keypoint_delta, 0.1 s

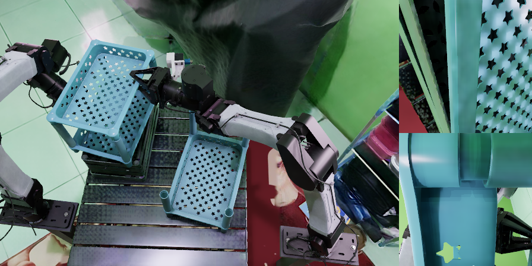R -161 713 549, -91 4 42, 4 100 -1, 35. L -316 851 526, 53 83 -16, 80 -55 -24, 12. Camera 984, 0 88 48, 100 0 0

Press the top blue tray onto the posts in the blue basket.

R502478497502530501498460502 L500500500491507503510493497
